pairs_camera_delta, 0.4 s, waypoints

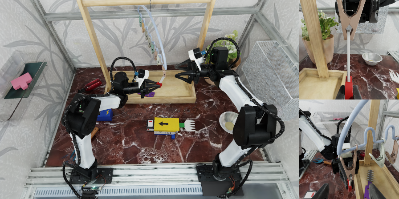R 127 -127 740, -99 0 12, 7 -81 58, 52. L 39 -71 827, 99 -10 2, 10 82 -57, 7. Camera 867, -3 -56 -83

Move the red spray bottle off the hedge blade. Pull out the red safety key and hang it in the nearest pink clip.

R: position x=+0 y=-1 z=-10 rotation rx=+2.2 ry=-0.8 rz=-0.1 grip=+1 | L: position x=-1 y=-4 z=-1 rotation rx=+0.2 ry=-0.2 rz=-0.5 grip=-7
